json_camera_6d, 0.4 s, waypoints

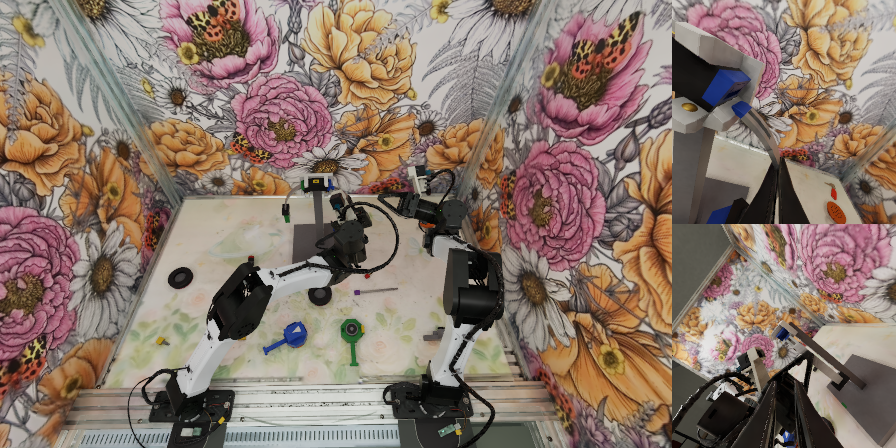R 130 -70 818, -95 -29 10, 9 2 100, 20. L 37 -67 868, -7 -81 58, 91 -28 -29, 5. Camera 887, 0 -64 -77
{"right": {"position": [0.130, -0.070, 0.818], "rotation": [0.295, -0.955, -0.008, 0.095, 0.021, 0.995], "gripper": 0.020}, "left": {"position": [0.037, -0.067, 0.868], "rotation": [-0.398, -0.507, -0.765, 0.915, -0.282, -0.289], "gripper": 0.005}}

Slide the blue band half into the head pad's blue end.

{"right": {"position": [0.129, -0.070, 0.818], "rotation": [0.299, -0.954, -0.006, 0.097, 0.024, 0.995], "gripper": 0.020}, "left": {"position": [0.037, -0.071, 0.863], "rotation": [-0.404, -0.502, -0.764, 0.912, -0.283, -0.296], "gripper": 0.000}}
